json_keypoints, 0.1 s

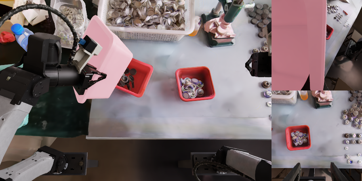R 276 -352 310, 44 0 -90, 1 -100 0, 52. L 251 114 296, 28 -73 -62, -76 -56 32, 9. Camera -2 9 863, 34 0 -94, 0 -100 -1
{"right": {"points": [223.2, -352.2, 418.1, 275.5, -315.6, 310.3, 276.0, -387.7, 310.1]}, "left": {"points": [217.3, 201.7, 370.3, 239.8, 105.6, 300.6, 261.8, 121.9, 291.3]}}

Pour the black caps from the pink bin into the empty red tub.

{"right": {"points": [223.1, -352.3, 418.2, 275.3, -315.8, 310.2, 275.8, -388.0, 310.2]}, "left": {"points": [192.2, 218.6, 363.8, 206.2, 139.9, 273.8, 222.2, 150.9, 268.9]}}
